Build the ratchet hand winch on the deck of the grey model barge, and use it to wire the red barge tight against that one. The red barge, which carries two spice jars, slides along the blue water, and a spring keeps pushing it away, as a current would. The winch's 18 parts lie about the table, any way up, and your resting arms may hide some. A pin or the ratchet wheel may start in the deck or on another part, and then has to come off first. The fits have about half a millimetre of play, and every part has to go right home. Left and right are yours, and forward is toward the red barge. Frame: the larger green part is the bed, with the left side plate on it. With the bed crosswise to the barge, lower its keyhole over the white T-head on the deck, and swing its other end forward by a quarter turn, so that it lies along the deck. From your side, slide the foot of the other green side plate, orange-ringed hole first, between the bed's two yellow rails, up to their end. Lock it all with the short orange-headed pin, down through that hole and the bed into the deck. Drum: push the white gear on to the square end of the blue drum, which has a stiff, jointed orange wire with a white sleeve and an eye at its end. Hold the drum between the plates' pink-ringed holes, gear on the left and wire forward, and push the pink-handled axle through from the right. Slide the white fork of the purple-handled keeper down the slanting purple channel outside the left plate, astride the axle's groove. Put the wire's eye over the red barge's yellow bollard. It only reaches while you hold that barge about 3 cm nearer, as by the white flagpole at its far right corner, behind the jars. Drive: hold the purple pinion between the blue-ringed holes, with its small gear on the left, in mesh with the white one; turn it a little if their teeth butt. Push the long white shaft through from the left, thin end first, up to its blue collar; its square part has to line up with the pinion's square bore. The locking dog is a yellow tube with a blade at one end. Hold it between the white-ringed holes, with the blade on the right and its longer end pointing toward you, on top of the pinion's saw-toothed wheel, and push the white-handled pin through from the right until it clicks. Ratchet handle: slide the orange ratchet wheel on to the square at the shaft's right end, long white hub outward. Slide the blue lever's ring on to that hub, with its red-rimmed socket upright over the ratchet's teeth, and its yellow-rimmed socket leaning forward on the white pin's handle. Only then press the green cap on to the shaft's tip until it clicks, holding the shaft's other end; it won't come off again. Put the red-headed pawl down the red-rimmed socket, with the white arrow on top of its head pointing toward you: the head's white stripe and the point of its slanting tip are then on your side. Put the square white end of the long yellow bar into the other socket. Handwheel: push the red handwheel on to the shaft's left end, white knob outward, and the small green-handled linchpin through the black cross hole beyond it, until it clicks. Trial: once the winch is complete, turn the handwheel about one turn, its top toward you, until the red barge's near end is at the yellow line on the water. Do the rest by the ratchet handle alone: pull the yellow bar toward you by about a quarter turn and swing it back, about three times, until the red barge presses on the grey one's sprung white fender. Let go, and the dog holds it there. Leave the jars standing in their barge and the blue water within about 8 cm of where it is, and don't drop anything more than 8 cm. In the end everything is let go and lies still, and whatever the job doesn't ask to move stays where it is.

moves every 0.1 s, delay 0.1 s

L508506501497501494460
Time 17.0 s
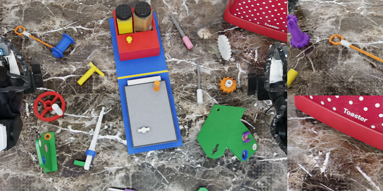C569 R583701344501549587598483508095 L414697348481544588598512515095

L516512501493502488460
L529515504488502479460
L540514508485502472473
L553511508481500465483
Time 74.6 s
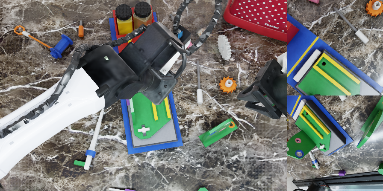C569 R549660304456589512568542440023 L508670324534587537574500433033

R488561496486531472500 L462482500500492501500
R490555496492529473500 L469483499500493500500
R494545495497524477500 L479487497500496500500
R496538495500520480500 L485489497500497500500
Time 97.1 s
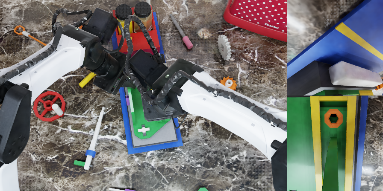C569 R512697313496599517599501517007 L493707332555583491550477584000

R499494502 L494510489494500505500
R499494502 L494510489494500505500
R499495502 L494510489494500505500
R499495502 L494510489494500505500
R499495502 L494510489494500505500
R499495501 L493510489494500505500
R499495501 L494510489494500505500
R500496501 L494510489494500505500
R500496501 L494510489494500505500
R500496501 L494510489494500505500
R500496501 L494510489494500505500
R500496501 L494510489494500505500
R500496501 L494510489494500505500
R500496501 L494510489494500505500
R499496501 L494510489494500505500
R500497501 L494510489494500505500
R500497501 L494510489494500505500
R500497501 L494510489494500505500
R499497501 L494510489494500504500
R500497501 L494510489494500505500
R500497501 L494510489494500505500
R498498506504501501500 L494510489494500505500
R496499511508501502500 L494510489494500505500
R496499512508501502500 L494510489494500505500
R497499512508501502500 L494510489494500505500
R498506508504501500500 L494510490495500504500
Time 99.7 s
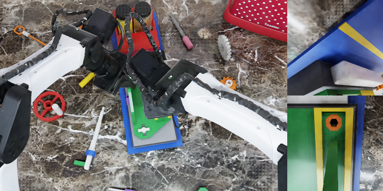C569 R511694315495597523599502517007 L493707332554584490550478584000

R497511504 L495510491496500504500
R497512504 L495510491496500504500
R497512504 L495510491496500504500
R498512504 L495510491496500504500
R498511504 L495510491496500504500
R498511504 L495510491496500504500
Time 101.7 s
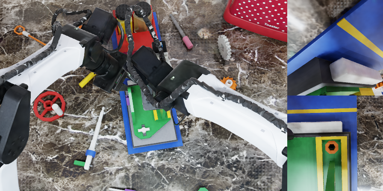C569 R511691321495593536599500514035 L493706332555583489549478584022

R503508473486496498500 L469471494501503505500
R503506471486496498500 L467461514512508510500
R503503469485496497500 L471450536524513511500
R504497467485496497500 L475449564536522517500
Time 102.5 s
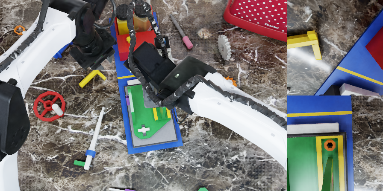C569 R512685321495592538599501512035 L473699347516599504576485563023

R504490463485495496500 L468480580530529538500
R504495465485495496500 L473473576528525534500
R503499466485495496500 L477471570525522532500
R503504468485495497500 L485476561522518525500
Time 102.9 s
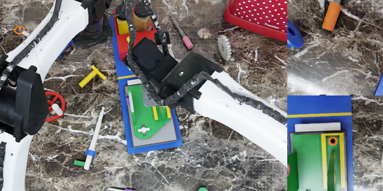C569 R511678319494592538599501513035 L461702366482596522592509539023

R503507470485495497500 L490482553519514520500
R502509470485495497500 L496487541516510513500
R502510471485495497500 L503488537515507506500
R501510471485495497500 L508482533515505501500
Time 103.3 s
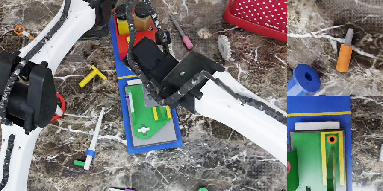C569 R512677319494592538599501513035 L455705373463588529592530526023

R501510471485495497500 L511478530515504497500
R501510473486495498500 L512476528514503495500
R501511476487496498500 L512477526514502495500
R502510481489497498500 L512477525513502494500
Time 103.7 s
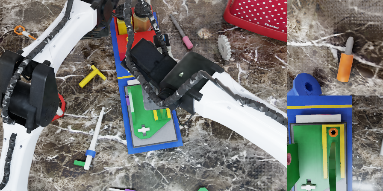C569 R511677316494594534599501515035 L454706375460586531591533525023

R502508486492498499500 L512477525513502494500
R501506492494499499500 L512478523512502494500
R500505496497499499500 L510481519511501495500
R500504499 L507486513508500496500
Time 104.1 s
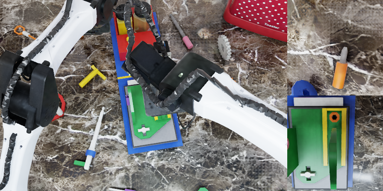C569 R512678312494596527599501516035 L456703379462585537592530525023

R499503502 L504490507504500497500
R500502502 L502491503503500498500
R500501502 L501493501
L500496499
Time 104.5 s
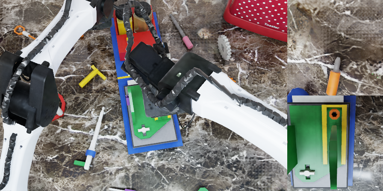C569 R512679311495597525599501517035 L457702382464584541593526526023

L500496498
L499497497
L500497497
L499499497
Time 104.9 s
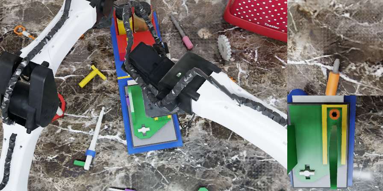C569 R512679311495597525599501517035 L457701382465583542593526527023

L500501498
L500503498
L500503499
L500503499
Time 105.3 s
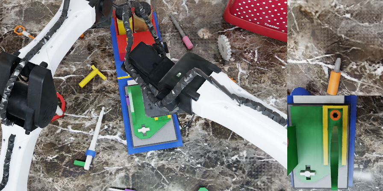C569 R512679312495596526599501517035 L457700382465584542593525527023

L500503499
L500503499
L500503499
L500502499
L500502499
L498504504500503500500
L496506509501506500500
L495509512501511500500
L495506516503514499500
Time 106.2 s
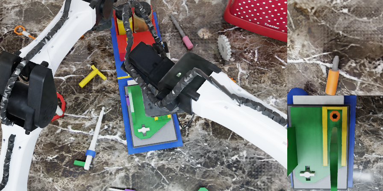C569 R512679312495596526599501517035 L457703381466584541594527522023

L492503518504514498500
L491501521505514498500
L492503522506510498500
L493507521505506498500
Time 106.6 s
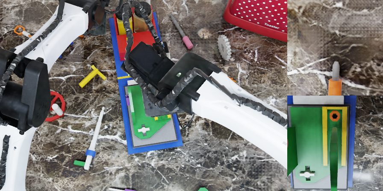C569 R512679312495596526599501517035 L454709383471586543596527510023

L495508519505503499500
L495511518504502499500
L495515515
L495519512
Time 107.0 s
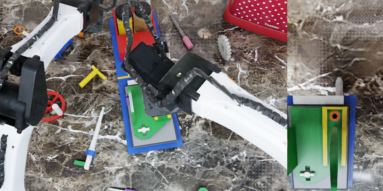C569 R512679312495596526599501517035 L452709386474584547596526507023

L495520509
L497519507
L497518505
L497517505
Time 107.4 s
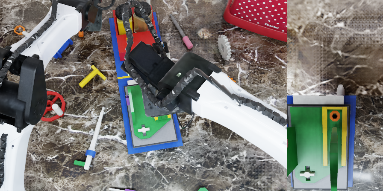C569 R512679312495596526599501517035 L452710388474584548596525507023

L497517505
L497518504
L497515503
L498508503
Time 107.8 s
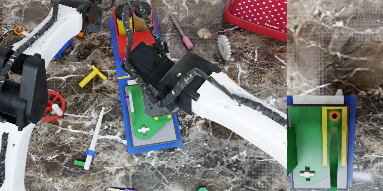C569 R512679312495596526599501517035 L451713388474584547596526507023

L500501502
hold
hold
hold
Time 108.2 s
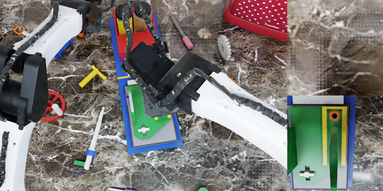C569 R512679312495596526599501517035 L451714389474584548596525507023

hold
L500500500499499500476
L500500500499499500476
L500500499499500500491
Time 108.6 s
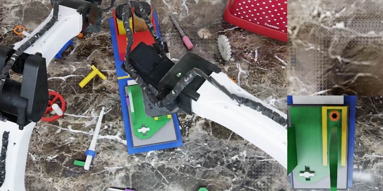C569 R512679312495596526599501517035 L451714389474584548596525507008

L499502497498499500494
L499501497498499500494
L499501497498499500494
L500501498
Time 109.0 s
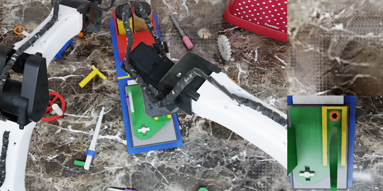C569 R512679312495596526599501517035 L451714389474584547596526507007

hold
hold
hold
R502493498499500499500 L500495497499500500494
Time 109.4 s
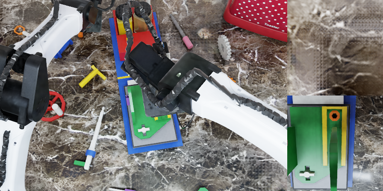C569 R512679312495596526599501517035 L451714389474585547596526507007

R503487495497499498500 L499489495498500500494
R500472496496493500500 L503476493499498496494
R495459499496488503500 L507463494501495492494
R486455501496473510500 L521447488504488480494
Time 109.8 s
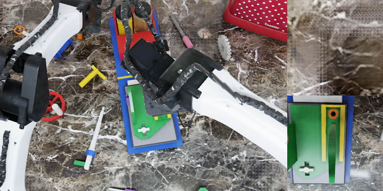C569 R512674311495597525598500520035 L451714386474587542596525507007

R481457501496461514500 L534433481507482470494
R478463503499452517500 L540421469507476461494
R474464503504448520500 L545412461506472456494
R473465505510446522500 L544415450501470454494
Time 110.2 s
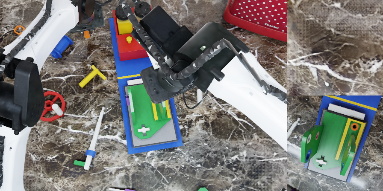C569 R508661315476595520586512549035 L458702380489591540597500526007

R471462506515446524500 L542424444496470453494
R471456509521447526500 L537432437490470454494
R472451510526449528500 L536436433487470455494
R474451510531451528500 L533437431484472458494
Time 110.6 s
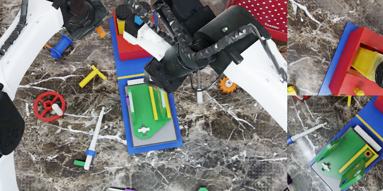C569 R504656318453587511552517584035 L470681365517591537576464554007

R477451509535452529500 L530437430483474460494
R479452507538454528500 L524443435483478465494
R482455505540456528500 L519450439483481469494
R485460503541460526500 L514459448486485475494
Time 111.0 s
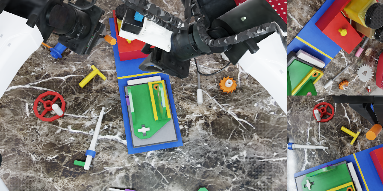C569 R501648324431572509511498599035 L478665346539587530543454577007

R488465501541462526500 L512466454488488479494
R492468499539467524500 L509473464492492484494
R494469497536471522500 L507476472495495488494
R496471495531477519500 L504481482498498492494
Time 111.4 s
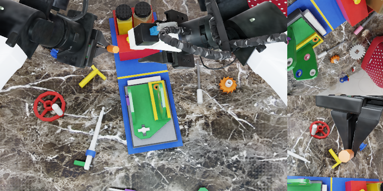C569 R499646327418557505483466593035 L480657334551583525524459588007

R497472494527480517500 L503485488501500495494
R499475493520485514500 L502487491503501496494
R500478493515489511500 L502487492504501497494
R500480493510492509500 L502487493504502497494
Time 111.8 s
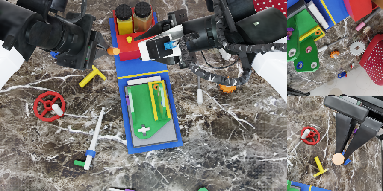C569 R499644328412547503474446580035 L481656332552582523521461590007

R500480492507494507500 L502486493504502497494
R500481492504495507500 L501487494504502497494
R500481492503496506500 L501491496503501498494
R500482493503496506500 L501497499
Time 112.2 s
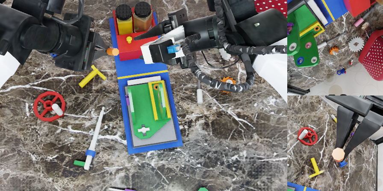C569 R499644328411545503473442577035 L481653330554580525520459589007

R500482493503496506500 L502501502
R500484494503497505500 L501502503
R500489496502498504500 L501501503
R499494498 L501501502
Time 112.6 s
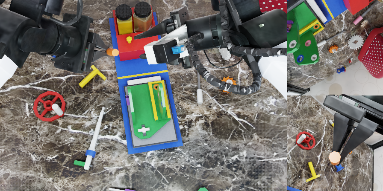C569 R499640326409542502473439574035 L481653330555580526520458588007

L501502502
R500502501 L500502502
R500503501 L500502501
R500503501 L500502501
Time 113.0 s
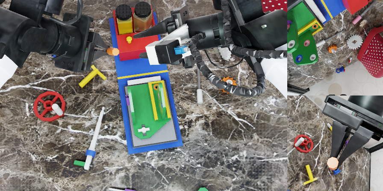C569 R499638326408540501474437573035 L481652330555579526520457588007

R500503501 L500502501
R500503501 L500502501
R500503501 L500502501
R500503501
R500503501
R500502501
R500502501
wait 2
R494503501
R489505502
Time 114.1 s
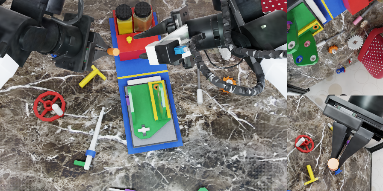C569 R499639326408540501474438574035 L482653330555580526520458588007

R485507502
R482509502499499499500
R481511502
R482512503
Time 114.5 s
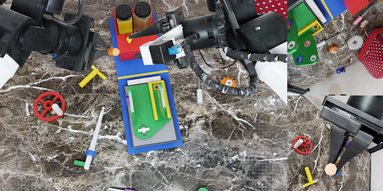C569 R496640326408540501474438574035 L482653330555580526520458588007

R482509502
R482507501
R482508501
R483510502
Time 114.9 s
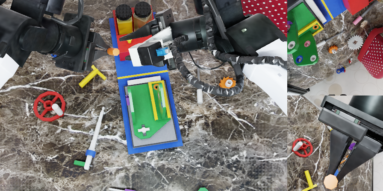C569 R491641326408540500474438574035 L482653330555580526520458588007

R485511502
R486511501
R489509501
R492507501
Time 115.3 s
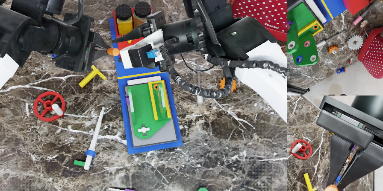C569 R488643326408540500474439574035 L482653330555580526521458588007

R494506501
R495506501
R495506500
R495505500
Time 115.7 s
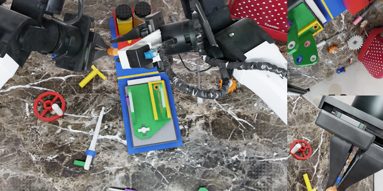C569 R488643326408540501474438574035 L482653330555580526521458588007

R496505500
R498503501
hold
hold
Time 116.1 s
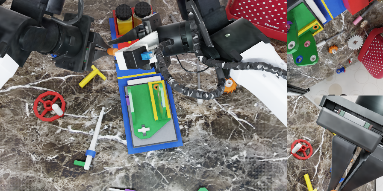C569 R486645326409541500473439575035 L482653330555580526521458588007

hold
hold
R500499500500499500465
R500499500500499500465
R500499499500499500486
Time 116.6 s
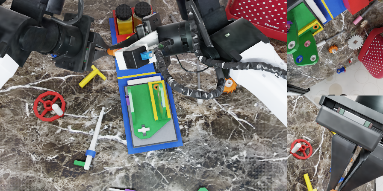C569 R486645326409541501473439574014 L482653330555580525521458588007

R500499499500499500487
R500499499500499500487
R500499499500499500487
hold
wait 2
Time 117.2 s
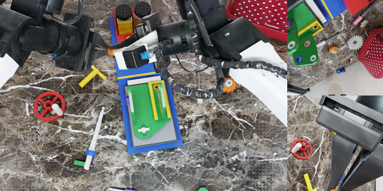C569 R486645326409541500473439574014 L481653330555580525520458588007

hold
L500500500500500500528
L500500499500500500528
L498500499500500500520
R500498500 L497499498
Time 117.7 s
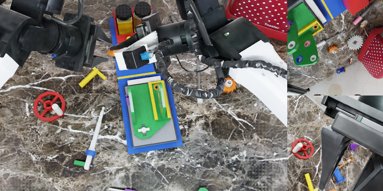C569 R486645326409541500472439575014 L481653330555580525520458588033

R500497500 L493495496499500501500
R500498501 L489491493498501501500
L488484493500506502500
R500499500 L488482493502510503500
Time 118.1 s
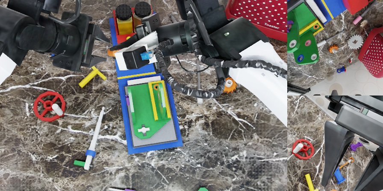C569 R486645326409541499472440575014 L480651330554580526521457588033

R502500501499501499490 L499483500506521504500
R504502501497501497490 L509487506509530506500
R509502503494502494490 L516493513513539506500
R513503504491502490490 L519498514516544506500
